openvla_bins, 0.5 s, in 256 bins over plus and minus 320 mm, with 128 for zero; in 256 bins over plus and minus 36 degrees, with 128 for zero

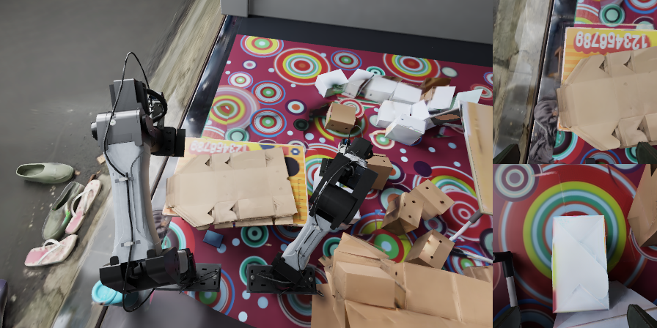R 338 29 1000, 9 9 99, 97 21 -10, 84. L -217 -51 682, -3 4 100, 100 5 2, 92. Camera 1067, 2 -52 -85

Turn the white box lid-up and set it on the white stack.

129 128 130 128 129 129 255 128 128 128 128 128 128 255
